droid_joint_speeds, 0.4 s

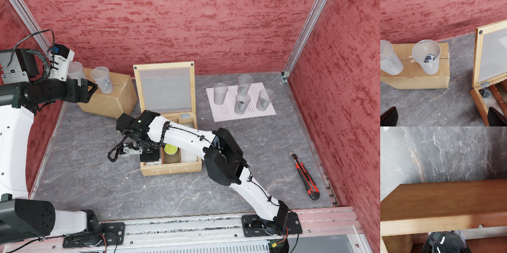R joints 59 136 126 -73 3 -32, 258 111 68, 10 7 -99, 99 2 10, 23. L joints 8 81 93 -53 22 16, 384 297 335, 75 -26 -60, -32 -95 2, 93. Camera -114 -22 821, 55 -2 -83, -5 -100 -1

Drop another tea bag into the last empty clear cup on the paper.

[-0.24, -0.42, -0.42, 0.17, -0.04, 0.06, 1.00, 0.00, 0.00, 0.00, 0.00, 0.00, 0.00, 0.03]
